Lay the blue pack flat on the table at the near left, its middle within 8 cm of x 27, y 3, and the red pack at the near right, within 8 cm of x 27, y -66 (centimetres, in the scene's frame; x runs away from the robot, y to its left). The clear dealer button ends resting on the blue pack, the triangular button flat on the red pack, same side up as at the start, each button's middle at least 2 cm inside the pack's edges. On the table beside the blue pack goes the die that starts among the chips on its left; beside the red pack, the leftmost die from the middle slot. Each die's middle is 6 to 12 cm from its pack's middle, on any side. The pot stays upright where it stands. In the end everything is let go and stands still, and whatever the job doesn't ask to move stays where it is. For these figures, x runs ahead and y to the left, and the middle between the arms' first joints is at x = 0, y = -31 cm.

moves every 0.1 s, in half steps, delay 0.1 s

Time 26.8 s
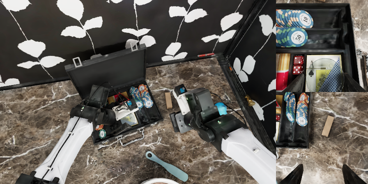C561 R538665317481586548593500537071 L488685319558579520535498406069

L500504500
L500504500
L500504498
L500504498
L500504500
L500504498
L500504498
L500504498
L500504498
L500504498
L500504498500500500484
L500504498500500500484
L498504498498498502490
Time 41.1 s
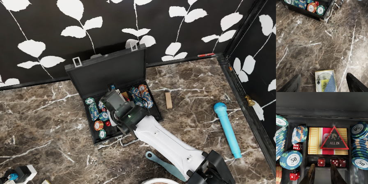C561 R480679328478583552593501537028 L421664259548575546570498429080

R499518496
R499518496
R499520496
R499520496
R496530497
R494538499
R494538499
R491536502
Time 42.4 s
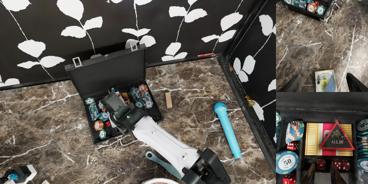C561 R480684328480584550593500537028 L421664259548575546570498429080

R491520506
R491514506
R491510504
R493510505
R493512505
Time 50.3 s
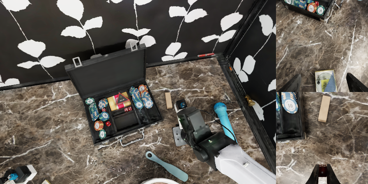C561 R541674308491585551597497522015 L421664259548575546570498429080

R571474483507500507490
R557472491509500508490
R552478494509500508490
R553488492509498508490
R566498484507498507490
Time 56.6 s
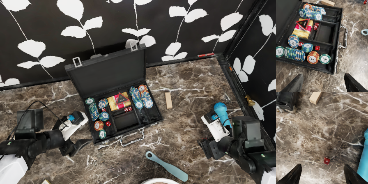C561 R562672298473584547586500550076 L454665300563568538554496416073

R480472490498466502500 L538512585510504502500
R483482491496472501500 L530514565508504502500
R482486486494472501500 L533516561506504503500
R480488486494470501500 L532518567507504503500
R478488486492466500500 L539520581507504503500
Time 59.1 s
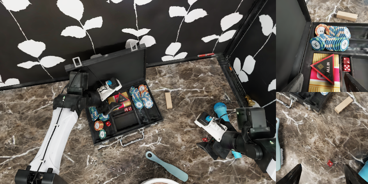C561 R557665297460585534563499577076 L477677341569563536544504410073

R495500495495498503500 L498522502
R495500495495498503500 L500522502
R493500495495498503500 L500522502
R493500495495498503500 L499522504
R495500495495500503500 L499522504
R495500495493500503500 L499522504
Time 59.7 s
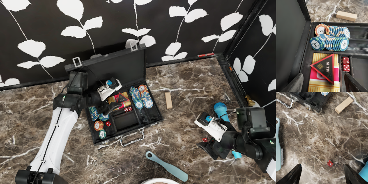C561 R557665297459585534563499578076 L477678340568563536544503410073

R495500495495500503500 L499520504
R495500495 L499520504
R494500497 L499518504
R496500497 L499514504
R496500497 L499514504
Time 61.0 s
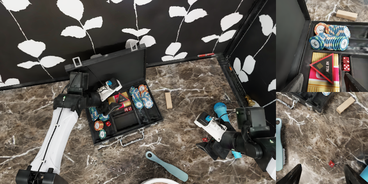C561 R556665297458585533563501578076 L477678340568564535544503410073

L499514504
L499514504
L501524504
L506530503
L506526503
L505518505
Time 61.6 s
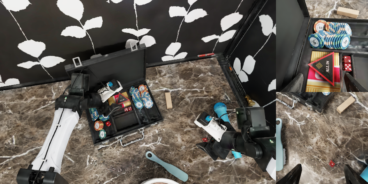C561 R556665296458585533563501578076 L478682340567565534544502410073

L506510509
L504512509
L505518507
L505524507
L505524507
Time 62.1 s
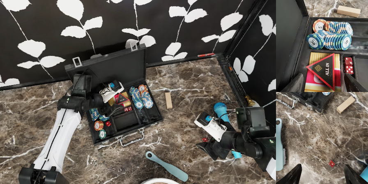C561 R556665296458585533563501578076 L479683341568565536544503410073

L503518505
L501506506
L501504506
L499504506
L499504506
L499504506
L499504506
L501504506
L499504506
L501504506
L499504506
L499504506
L499504506
L499504506
L499504506
L499504506
L499504504
L499504506
L499504504
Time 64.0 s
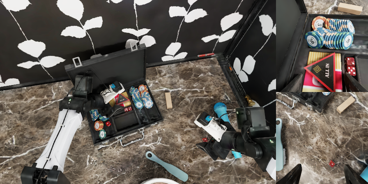C561 R556665296458585533563501578076 L479685341567565535544503410073

L499504504
L499504504
L499504504
L500504502
L499504504
L500504502
L500504502
L500504502
L500504502
L500504502
L500504502
L500504502
L500504502
L500506502500500502495
L499508504500500502495
L500506502
L500508498
L498508498
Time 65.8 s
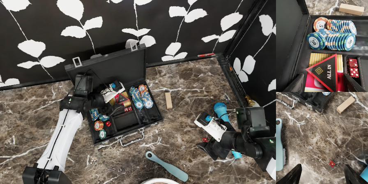C561 R556665296458585533563501578076 L479685342567564536544504410068

L498508498
L498508498
L498508498
L498508498
L499508496
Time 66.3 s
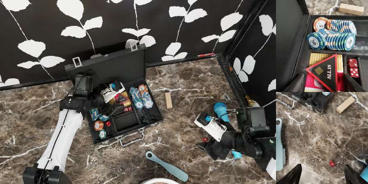C561 R556665296458585533563501578076 L479685342567564536544504410068

L498508498
L498508498
L498508498
L498508498
L498508498
L498508498
L498506498
L498506498
L498508498
L498508498
L498508498
L498506498
L498508498
L498508498
L498506498
L498506498
L498508498
L498508498
L498506498
L498506498
L498508498
L498508498
L498508498
L498508498
L498508498
L498508498
L498508498
L498508498
L498508498
L498508498
L498506498
L498506498
L498508498
L498506498
L498506498
L498508498
L498508498
L498508498
L498508498
L498506498
L498506498
L498506498
L498506498
L498506498
L498506498
L498506498
L498506498
L498506498
L498506498
L498504498498498498500
L498504498497498495500
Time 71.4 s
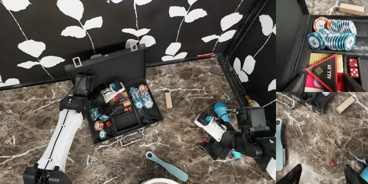C561 R556665296458585533563501578076 L479685342568564536544504410068

L498504498497498495500
L496504497
L496504497
L496504497
L496504497
L496504497
L496504497
L496504497
L496504497
L496504497
L496504497
L496504497
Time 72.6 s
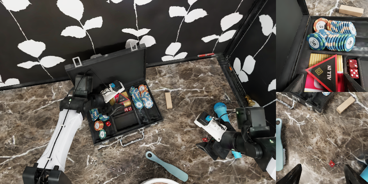C561 R556665296458585533563501578076 L480685342569563536545503411068

L496504497
L497504495
L497502495498498502482
L497502495498498502483
L496500499497498504487
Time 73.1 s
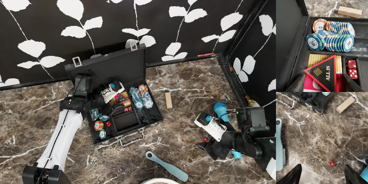C561 R556665296458585533563501578076 L480685342570562536544502410064

L496500499497498504487
L496500499497498504487
L494502499
L494502499
L494502499
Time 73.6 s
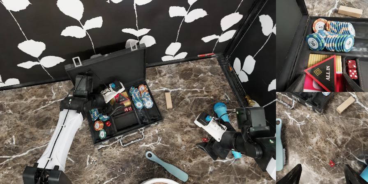C561 R556665296458585533563501578076 L480685342569563536545502410064

L494502499
L494502499
L496502499
L496502499
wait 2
L498492500
L500484500
L500474502502500500490
L502464502
L502450502506500499490
L506436503509502498490
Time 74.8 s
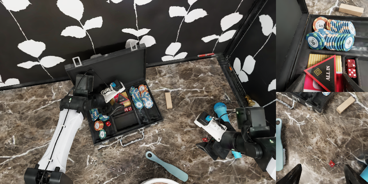C561 R556665296458585533563501578076 L479684341566566535546501411064

L507424505513502496490
L507410505515504497490
L509416504513504494490
L509418506514504492490
L508424510514504491490
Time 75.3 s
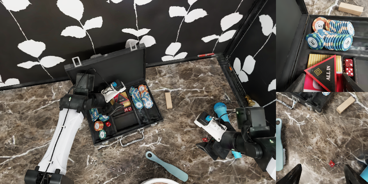C561 R556665296458585533563501578076 L479682340564568535546502411064

L508430512516504491490
L508430514516504491490
L507432516516504491490
L507434516518504491490
L507434516518504491490
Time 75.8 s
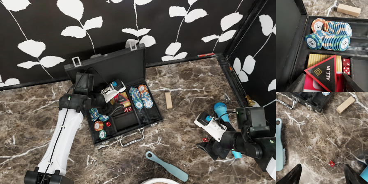C561 R556665296458585533563501578076 L479681339564569534546501411064

L507436518518504491490
L507436518518504491490
L507436518518504491490
L509436518518504491490
L509436518518504491490
L507440516516504491490
L508446514514504491490
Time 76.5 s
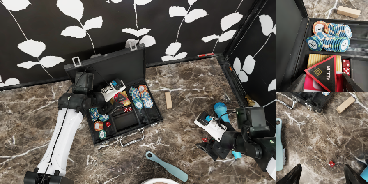C561 R556665296458585533563501578076 L479680340564568535546502411064

L508448514514504491490
L508448514514504491490
L508448514514504491490
L508448514514504491490
L508448514514504491490
L508450512514504492490
L504458511511502494490
L502466509509502496490
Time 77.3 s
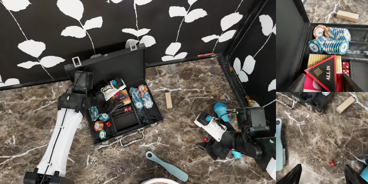C561 R556665296458585533563501578076 L480677341566566536545504411064

L501468506507500497490
L501470506507500497490
L499470506507500497490
L505460493504502499490
L506460489507500497490
L509452473507500497490
L514442450509500498490
L520420441517500495490
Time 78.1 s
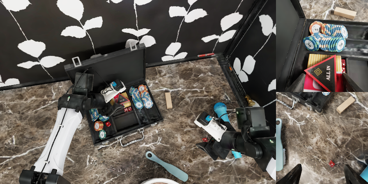C561 R556665296458585533563501578076 L480681333566569530545497411064

L520404451527500495490
L521418445525500495490
L519444457519500498490
L514462450513500498490
L509468443511500498490
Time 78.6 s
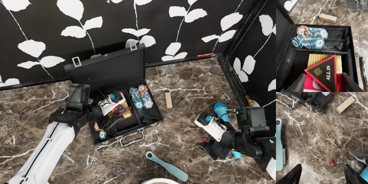C561 R556665296458585533563501578076 L481670322568565535544504410064

L506474438506500499490
L503466433508502500490
L499462431511506498490
L495468420507508497490
L492474415505512497490
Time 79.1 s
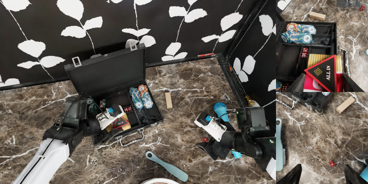C561 R556665296458585533563501578076 L480669307568565533543502410064

L491480411505516497490
L490486406505518497490
L491488431505514497490
L490504437505512497490
L489522433505512497490
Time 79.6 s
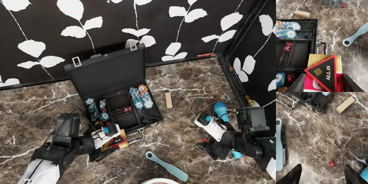C561 R556665296458585533563501578076 L479668293571564528536502407064

L487540418501514496490
L491524441503510496490
L495522462507508497490
L499522475511506496490
L497530473509504498490
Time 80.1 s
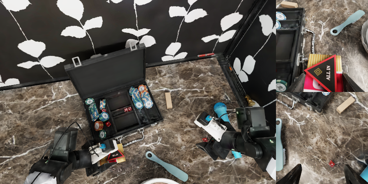C561 R556665296458585533563501578076 L477677282572565524531500405064

L497530475507504497490
L498524481507504497490
L498516487505502497490
L500520488
L501522486
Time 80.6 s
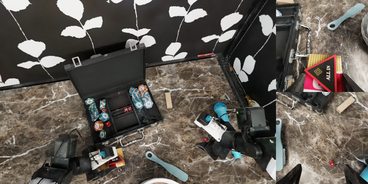C561 R556665296458585533563501578076 L476681280573564526531503405064

L499528484
L500534482
L500538480494502499490
L500538480494502499490
L498532479494502499490
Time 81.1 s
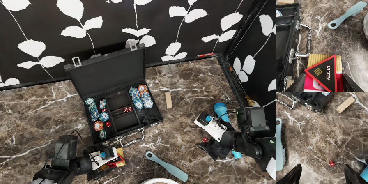C561 R556665296458585533563501578076 L476683280573563527531505405064

L500526482494502499490
L500522482494502499490
L500522482494502499490
L500522480494502499490
L498522479492502498490
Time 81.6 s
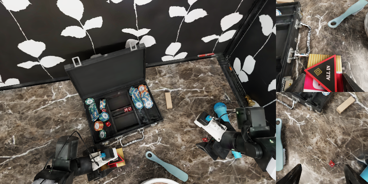C561 R556665296458585533563501578076 L476683280573563527531505405064

L498522479492502498490
L500522480492502498490
L500522480492502498490
L500522480492502498490
L500522480492502498490
L498522479492502498490
L498520481494502501490
L498512487
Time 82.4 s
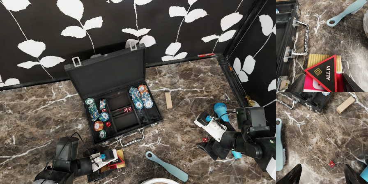C561 R556665296458585533563501578076 L476685278574563525530503405064

L500506492
L499506494
L499506494
L500506492
L500506492
L500506492
L500506492
L499506494
L499504494
L501502496
L501502496
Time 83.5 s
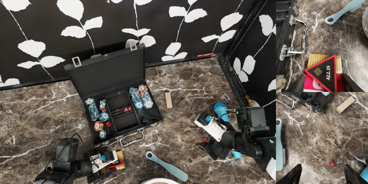C561 R556665297458585533563501578076 L476686278573563525530503405064

L500506498
L500508498
L500508498
L500506498
L500504498
L500504498
hold
L500504498
hold
L500504498
L500504498
hold
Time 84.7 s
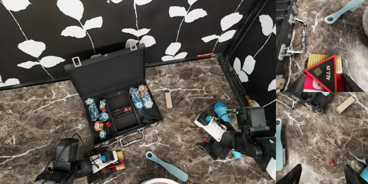C561 R556665297458585533563501578076 L476686278574563525530503405064

hold
hold
hold
hold
L498504498
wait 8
L498500498498500500518
L498498498498500500518
L498484498498500500514
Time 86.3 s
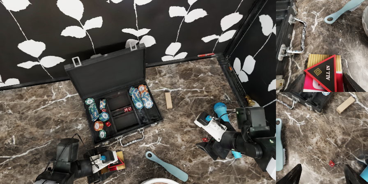C561 R556665297458585533563501578076 L476687278574563524529503404080

L496466499
L493442507498488502500
L491414517498476502500
L490406531497462506500
L491414537495452507500
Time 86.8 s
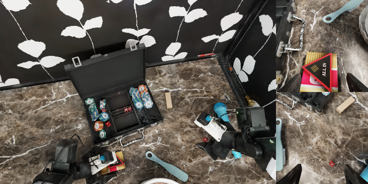C561 R556665297458585533563501578076 L475681277571565526536499407080

L490438539490444508500
L492452539488442510500
L492454543488438510500
L489452547490436508500
L488448549494436509500
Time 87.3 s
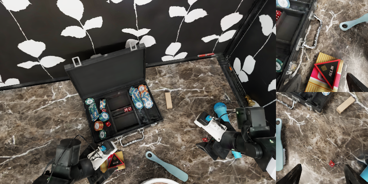C561 R556665297458585533563501578076 L474679280556574537561493421080

L487446548496434509500
L487444548496434509500
L485442548497434507500
L485444548497434507500
L483450544494434509500
